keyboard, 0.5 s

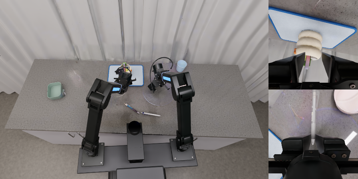R 200 1012 635, 18 89 42, 59 24 -77, 10. L -73 993 629, -4 71 71, -97 13 -19, 36. Camera 1116, 0 87 49, 100 0 0

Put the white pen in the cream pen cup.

R> a61 r54 w16 i16 e24 j21 x10 L> a33 f26 s67 k32 q16 l16
